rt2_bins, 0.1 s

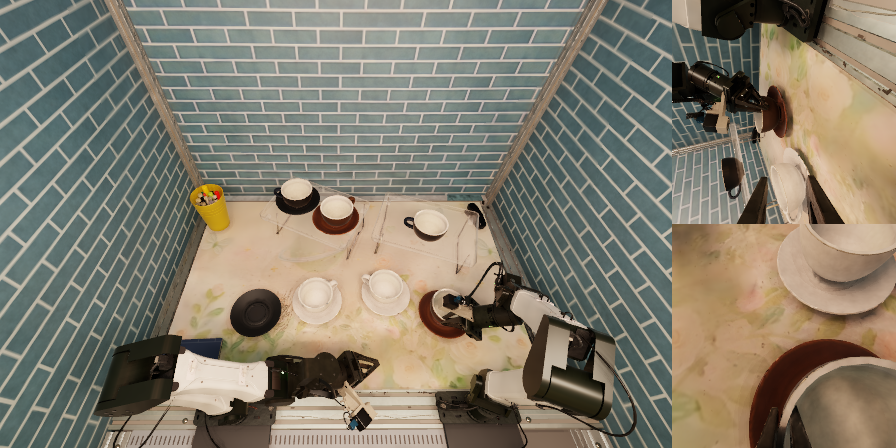R 205 -260 64, 20 66 -72, 96 -26 2, 11. L 69 -32 123, 28 -87 -41, -12 39 -91, 27. Camera -132 57 892, 65 -1 -76, -1 -100 0

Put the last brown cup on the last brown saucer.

0 128 128 128 128 128 128 255 128 128 128 128 128 128 181
